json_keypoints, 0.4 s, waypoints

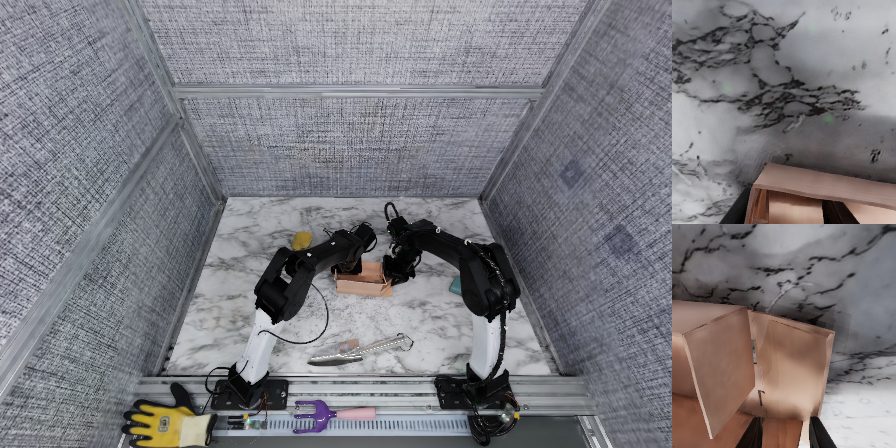R 322 -106 33, -15 29 -95, -11 -96 -27, 28. L 378 45 18, 28 8 -96, 3 -100 -7, 40. Camera -124 72 881, 64 0 -77, 0 -100 0
{"right": {"points": [340.6, -140.0, 146.1, 324.8, -82.9, 39.0, 319.3, -128.6, 26.2]}, "left": {"points": [344.9, 35.2, 132.7, 379.0, 14.8, 15.6, 377.0, 74.9, 20.0]}}

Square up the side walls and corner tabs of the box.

{"right": {"points": [329.1, -135.7, 158.5, 316.8, -80.0, 50.2, 312.3, -126.6, 37.6]}, "left": {"points": [346.3, 35.0, 121.7, 373.9, 11.1, 3.5, 373.2, 71.1, 6.5]}}
